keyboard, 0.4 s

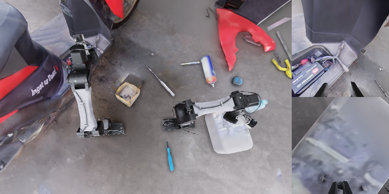R 476 1089 170, 28 90 -33, -64 -7 -76, 9. L -279 872 480, -8 57 82, 98 -12 17, 32. Camera 1298, 0 96 27, 100 0 0

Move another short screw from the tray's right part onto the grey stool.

R> a1 f11 s9 e1 x3
